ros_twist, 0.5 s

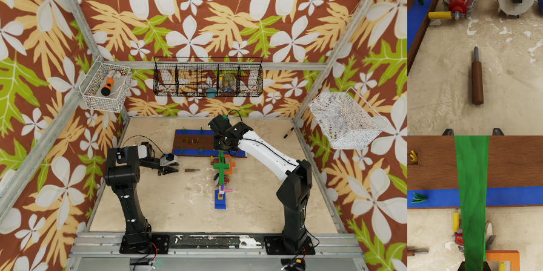R 389 -32 183, 47 3 -88, -4 -100 -5, 10. L 349 204 34, 6 -87 -48, -100 -3 -6, 32. Camera -109 64 874, 63 0 -78, 0 -100 1

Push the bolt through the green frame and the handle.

right_twist: {linear: {x: 0.000, y: 0.001, z: 0.000}, angular: {x: 0.00, y: 0.00, z: 0.00}}
right_gripper: {position: 0.000}
left_twist: {linear: {x: 0.001, y: 0.002, z: -0.001}, angular: {x: 0.01, y: -0.01, z: 0.01}}
left_gripper: {position: 0.033}
